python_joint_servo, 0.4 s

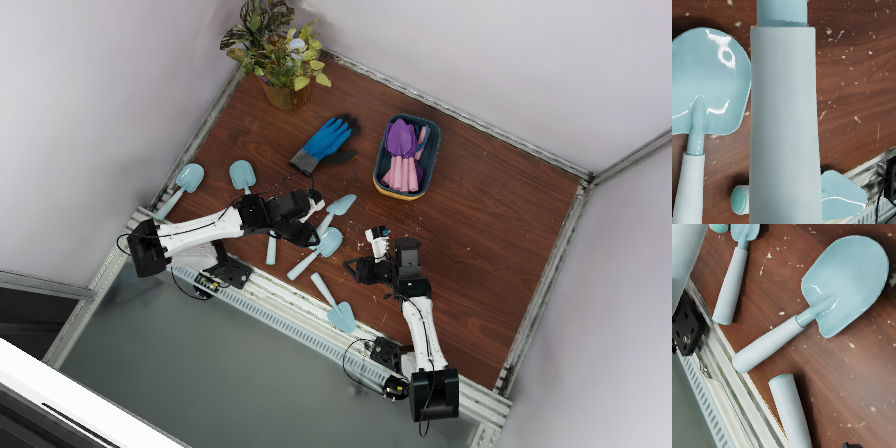R joints 33 70 41 -29 -44 14, 167 -55 140, -7 78 -63, 49 -52 -70, 51. L joints -41 66 50 -44 20 -44, 172 74 153, 11 -58 -81, -8 -82 57, 24. Camera -36 -100 1482, 20 10 -97, 46 -89 0
right.servo_j([0.570, 1.229, 0.720, -0.512, -0.773, 0.248])
right.gripper.move(0.051)
left.servo_j([-0.709, 1.153, 0.866, -0.760, 0.355, -0.766])
left.gripper.move(0.024)

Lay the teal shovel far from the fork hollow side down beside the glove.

right.servo_j([0.862, 1.254, 0.872, -0.740, -0.403, 0.188])
right.gripper.move(0.052)
left.servo_j([-0.725, 1.343, 0.928, -0.844, 0.015, -0.721])
left.gripper.move(0.017)
